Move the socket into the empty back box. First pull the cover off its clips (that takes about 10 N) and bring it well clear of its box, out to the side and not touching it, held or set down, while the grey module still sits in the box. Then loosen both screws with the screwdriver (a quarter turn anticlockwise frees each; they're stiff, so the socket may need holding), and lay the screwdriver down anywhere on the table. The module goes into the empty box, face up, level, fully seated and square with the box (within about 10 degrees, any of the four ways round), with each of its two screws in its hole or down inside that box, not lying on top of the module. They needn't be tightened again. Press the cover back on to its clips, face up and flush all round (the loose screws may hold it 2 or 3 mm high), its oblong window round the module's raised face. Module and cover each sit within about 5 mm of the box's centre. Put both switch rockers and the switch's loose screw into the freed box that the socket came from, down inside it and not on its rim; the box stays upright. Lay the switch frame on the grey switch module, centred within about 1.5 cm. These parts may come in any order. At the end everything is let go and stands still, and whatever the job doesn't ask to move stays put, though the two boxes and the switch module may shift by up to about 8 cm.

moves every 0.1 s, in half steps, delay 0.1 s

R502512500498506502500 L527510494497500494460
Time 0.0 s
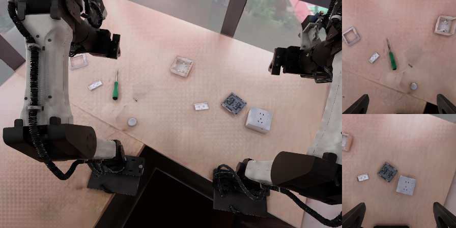C563 R585607339506588547599501485094 L449609359506589545599502484094

R504526497497512506500 L557520488494502489460
R506536497495518509500 L580528483492502483460
R506526499499516508500 L565516485496498486460
R508518501501520506500 L563508486500494484460
R510520503503522508500 L569508487500494482474
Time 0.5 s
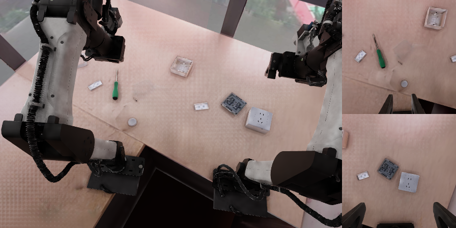C563 R585613339505591542598505478094 L461615357513591538598494480009

R512526500501526508500 L582514483497496480491
R512520498501522506500 L565510487498494482500
R512514498503524506500 L565510487497494480500
R512514498503524506500 L571510487497494478500
R514522496501526506500 L588516482497496476500
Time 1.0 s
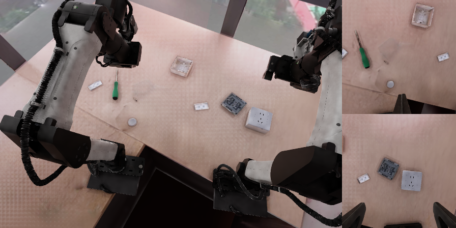C563 R586620339504592538594510467094 L474620354520592534597486481000

R512514496503522504500 L573508486497496478500
R514514498503524504500 L573508488497496476500
R514514498503526504500 L577508488497496474500
R514520496501528504500 L592516482492498473500
R514516496501524504500 L579510485495498474500
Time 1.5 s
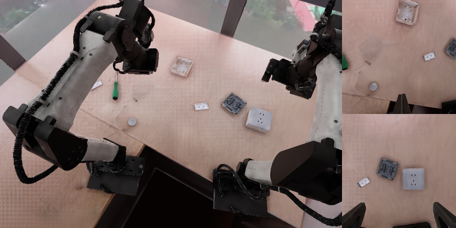C563 R587625338504594535589513455094 L489625351529591530595477480000

R514516496501524504500 L577510490495496474500
R514516496501526504500 L584516491493496475500
R514522496499528504500 L595520485489500475500
R512516496500524502500 L579516489491500477500
R514518498500524502500 L580518491489498477500
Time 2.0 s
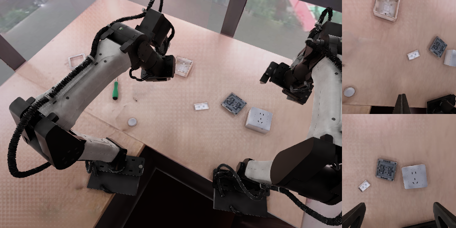C563 R588630338504595532582515444094 L503629348539588526592466481000

R514520498501526504500 L583520489489498477500
R514524496499528504500 L599524485489500475500
R514516496499524504500 L579520489489500479500
R514518498499526504500 L579518489489498477500
R516524498497530504500 L584516491489498475500
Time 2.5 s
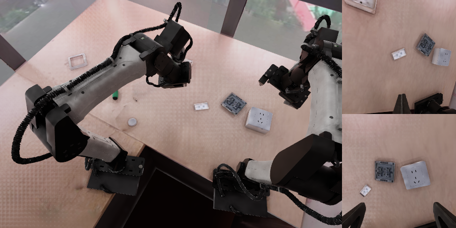C563 R589633338505595531574518435094 L516634346546586522588456484000

R514534496495536507500 L597522483489502475500
R514528496495530505500 L577518488489502479500
R514530496495532507500 L579516489489500479500
R516532498495536507500 L585516489489500477500
R516536496495538507500 L593520484489502475500
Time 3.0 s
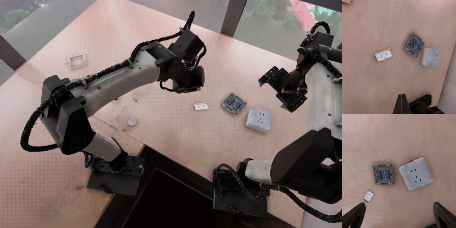C563 R589638337505596528561520423094 L530638344555582518584447486000

R516540496493542509500 L598524479487502476500
R518540496493546509500 L598522481486500474500
R516534496495542507500 L585514487489500475500
R515536494495546507500 L585514485489500475500
R515536494495550507500 L589516484487500476500
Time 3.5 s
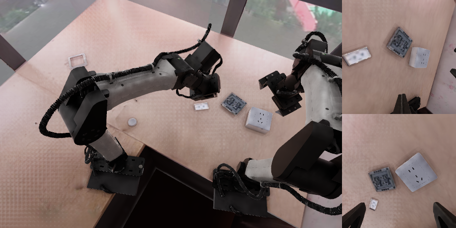C563 R590645337505597524540520411094 L545644341563577513578438489000

R517540494493556509500 L596518481487502476500
R517542494493560509500 L598520479485502476500
R517540494493562509500 L590512482487502476500
R515538492493562509500 L587502486488502473500
R515536492493562509500 L581494489490502473500
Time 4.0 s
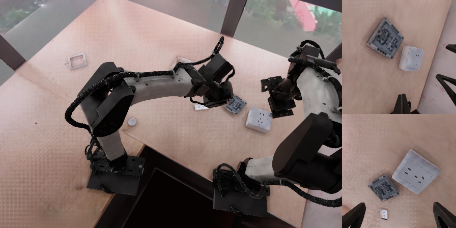C563 R592652337505598520509519402094 L559652337569572507573431495000

R515536490493564509500 L579492489491502475500
R515534490493564507500 L575492490491502475500
R513532488493562507500 L571488491491502477500
R513526488495546505500 L560480494493502479500
R511524489494534503500 L554478495495502480500
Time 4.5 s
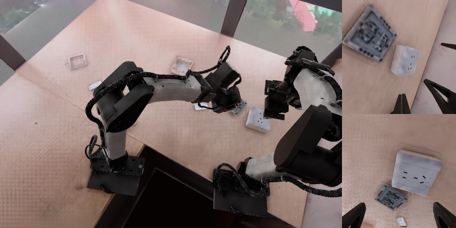C563 R593657337506598517475518405094 L567657336573568504568427501000

R511524489494524501500 L550480495498504482500
R510524487492518501500 L548484494498504484500
R510524487492514499500 L546488494498504486500
R510524485492514499500 L544488494498504486500
R508524485492512499500 L542486494498504486500
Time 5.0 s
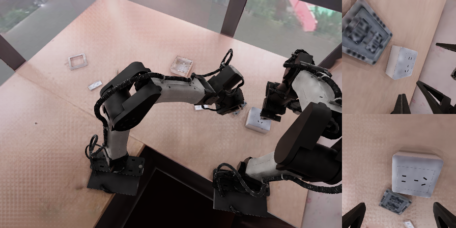C563 R594660337506598517466518408094 L571659335575566504566425502000

R508524485492512499500 L542486494498504486500
R508520487492510499500 L538484495498504488500
R508516487494508499500 L536480495500504488500
R508512485494506499500 L532478496500504488500
R506510485492506499500 L530478496500506488500
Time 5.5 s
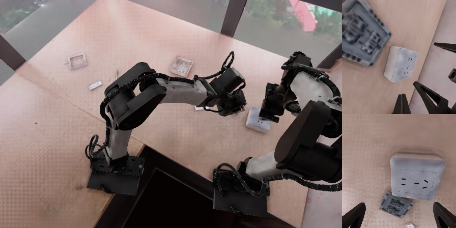C563 R594662337507598516463518409094 L573660335576565503565424503000

R506508485492506499500 L528478498501504490500
R506508485492504499500 L526480497501504490500
R504506485492504499500 L522482497501504492500
R502506488494502501500 L514488496499504494500
R499504492 L508494499
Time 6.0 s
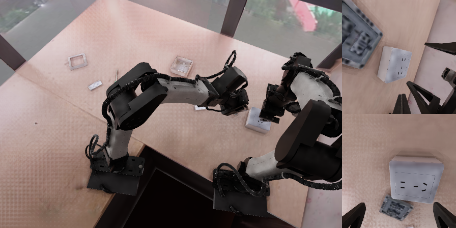C563 R595662337508599515462517409094 L576657335579561503561421502000

R499502492
R497502492
R497502494
R495502495
R495502495
R495500495
R497500494
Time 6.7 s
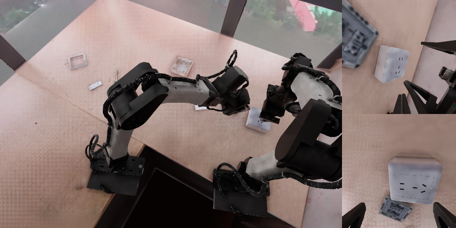C563 R595663336508599514461516409094 L576657334579561502561421501000

R497500496
hold
hold
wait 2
R501506494498500500500 L510510499
R502512486496500501500 L520516497
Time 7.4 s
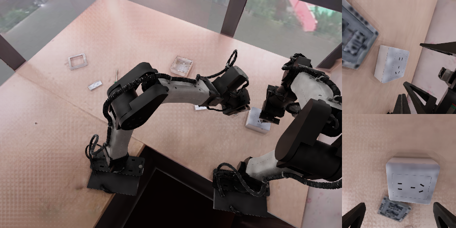C563 R595663335507599513461515409094 L577657335579561502561421502000

R500530484489500506500 L530524496500500498500
R498542484483498508500 L535522493
R496554486479498509500 L538518495
R494556485479496511500 L540514497503498494500
R497536490487496506500 L540512499505498493500
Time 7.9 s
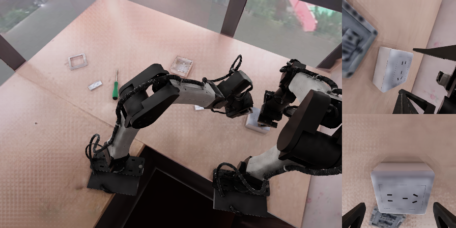C563 R594671332502600501459502409094 L582663334579561500561421502000

R499518496494496503500 L538514499505496493500
L536514501505496495500
L533512502505496495500
L529508504505496495500
L519504506506494497500
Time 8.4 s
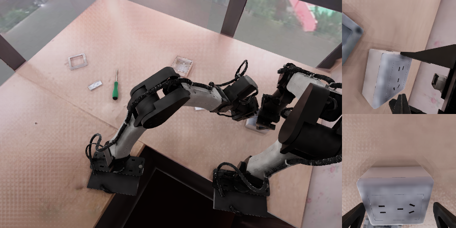C563 R594673331500600498460499408094 L589667332581559498559419502000

L515504506506494497500
L513506508506494499500
L517510508506494499500
L517514508504494499500
L515514506504496499500
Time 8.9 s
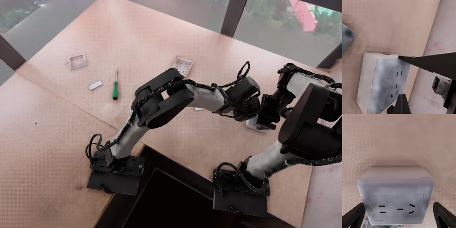C563 R594673331500600498461499408094 L591669333581559499559419502000

L511508505504496499500
L506502503506496499500
L506496503506496499500
L504496503506496499500
L504496503506496499500
L504498503506496499500
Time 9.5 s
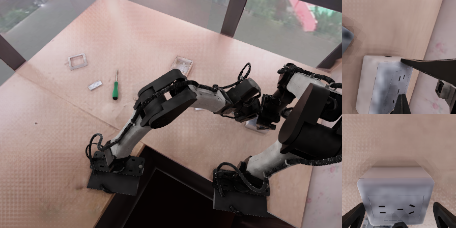C563 R594673331500600499461499408094 L592670333581559499559419502000

L504496503504496499500
L504496501
L504496499
L504496499
L504496499
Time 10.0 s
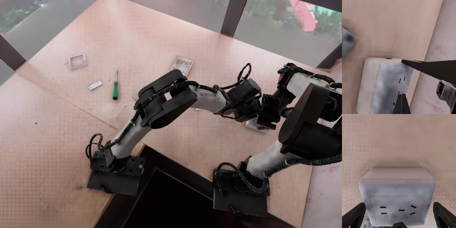C563 R594673331501600499461499408094 L592670333580560502560420502000

L504496499
L504496497
R498498500500502500476 L504496497
R498498500500502500476 L504496497
R498500500500500502485 L504496497
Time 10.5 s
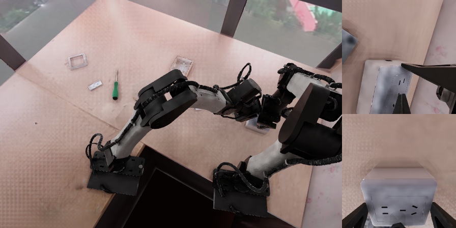C563 R595673331501600499461499408085 L592670334580560503560420502000

R498498500500500502485 L503496496
R498498500500500502485 L503496496
R498498502 L502504498
L502512498
L501520496
L497524494
L491528493
L487530492
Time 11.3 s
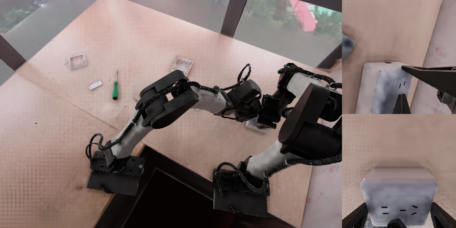C563 R595673331501600499462499408085 L593671334581558503558419502000

L485532490
R500496502 L483532490
R500494502 L482532488
R500490502 L480532488497502504500
R500488502 L480532488497502506500
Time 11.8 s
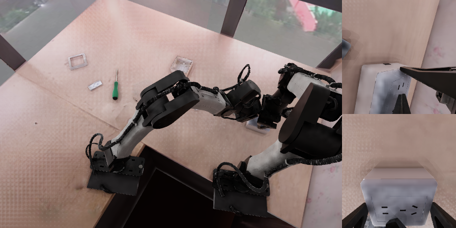C563 R595673331501600499461499408085 L594671335583556504556417501000

R500484502 L480534488497502506500
R500482502 L478534489497502508500
R500482502 L479532491495502509500
R503484504 L481526496497500508500
R503484504 L484522500497500508500
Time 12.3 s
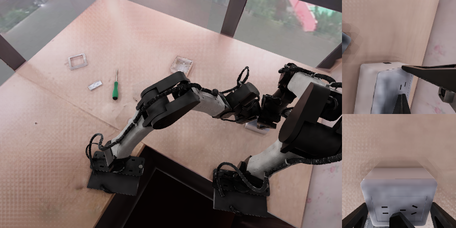C563 R594673331499600498461498408085 L593672333583555503555417500000

R503484506 L484522500497500508500
R503484506 L484522500497500508500
R505484505 L484522500497500508500
R505486505 L484520500497500508500
R505488505 L486520498497500510500
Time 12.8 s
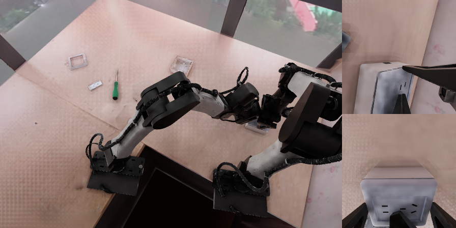C563 R594672331499600497461497408085 L593672333584555503555416500000

R503492506 L488520498497500508500
R503496504 L488518498497500508500
R504496503 L488516498497500508500
R504496503 L490516497497500508500
R503496506 L490516497497500508500
R503496506 L490516497497500508500
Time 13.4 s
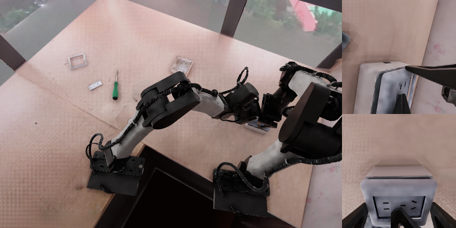C563 R594672331499600497461497408085 L593672333584555503555416499000

R503496504 L490514497497500506500
R503496504 L490514497497500506500
R504496503 L490514497497498506500
R503498504 L490516497497498506500
R503500504 L490516497497498508500
R503500504 L490518497495498509500
R503502504 L490520497495498509500
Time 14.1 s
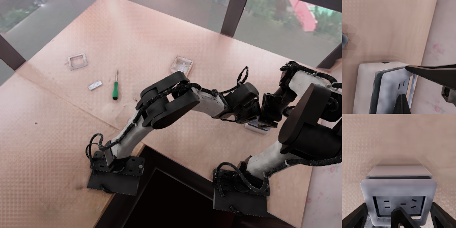C563 R594671331499600498461498408085 L593672333584554503554416499000

R503502504 L490520497495498509500
L490518497495498509500
L490518499497498508500
L490518499497498506500
L490518499497498506500
L496494503497498506500
L501470504497498506500
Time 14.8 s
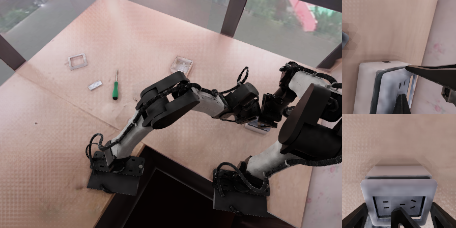C563 R594671331499600498461498408085 L593672332584555502555416499000

L501466504497498506500
R504500501 L503464504
L497454504
L493444507
L473426508503498494500
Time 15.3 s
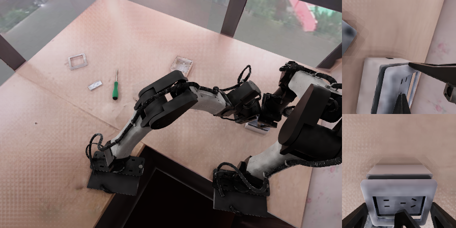C563 R594671332500600499461499408085 L591671331579561500561421502000

L455410510505498489500
R501502494 L443396514506498487500
R501504492 L466400521508498483500
R496504488492502501490 L495390521513500474500
R494506489492500503490 L521368519517504463500
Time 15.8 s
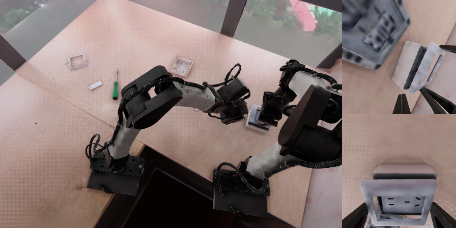C563 R595670333502600502461502408085 L574672330569572497572431509000

R494506489492500503490 L535362518521504459500
R492506489492500503490 L548362524522504455500
R493494491492500503490 L533374534523502459500
R493480491492500503490 L510384541522502465500
R493464491495498505490 L487386552520502471500
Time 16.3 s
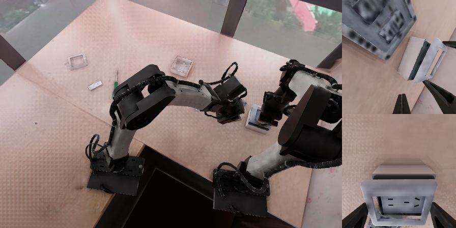C563 R595669333502600501461502408085 L569671330567574496574433509000

R490454489495498505490 L480384559522502471500
R478456485495494505490 L478388559523504473500
R467458482495492505490 L473398554523506477500
R459464479495490505490 L475404552523508479500
R449474483495488505490 L471408552525508478500
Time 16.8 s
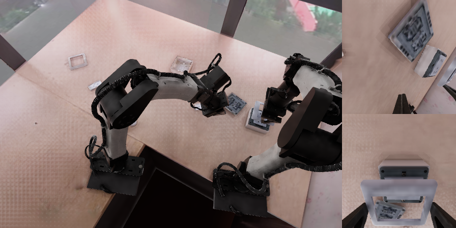C563 R594663333502600501463501407085 L553669336561579497579440512000

R444482485496488503490 L469412557526508480500
R441488484496488503490 L467414559526508480500
R453494482494492503490 L491416554527508478500
R456504476493492505490 L489420552527508478500
R458512469491492505490 L483422555528508480500
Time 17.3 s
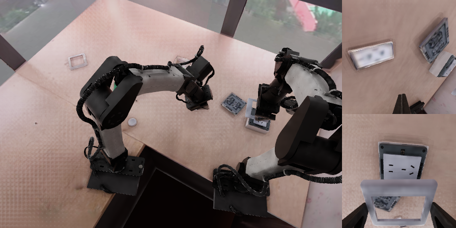C563 R586659335503600503469504405085 L538668341554584495584447512000

R452514470491490505490 L470424564528506484500
R458512473492492503490 L486424562530506480500
R458512475492492503490 L486426562530508482500
R456514474492492503490 L480430563530508484500
R452516474494490503490 L467432571531508488500
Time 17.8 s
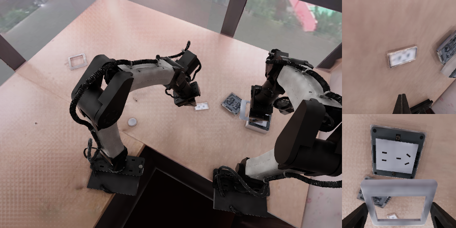C563 R579661333502600502475502403085 L524669345547588493588454512000

R461514477494492503490 L483430571532506484500
R465514480496494503490 L483430571534508485500
R465514482496492503490 L480432577537508487500
R459516481496490503490 L467432587539506491500
R468514486498492502490 L481432587541504489500
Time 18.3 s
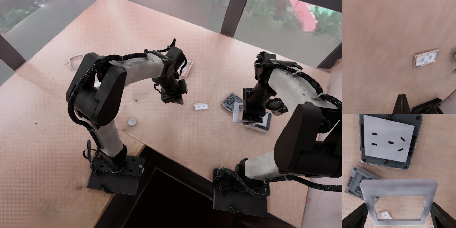C563 R573662331502600500481500402085 L510670348541591490591460513000

R470512488500492502490 L478432590541506490500
R468514490500492502490 L472432596544506494500
R462514489500490502490 L458434607544506496500
R471514492500492502490 L475438600546506496500
R471514492500492502490 L471446597544506498500
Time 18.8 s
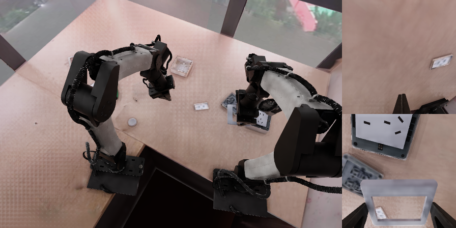C563 R567663331502600499487499401085 L498668353537593490593465513000

R469514492500492502490 L462452596543506502500
R462516489500488502490 L448452606541506505500
R470514490500490502490 L459454604541504503500
R470516490500490502490 L457460603541506507500
R466516490502488502490 L450470597538506509500
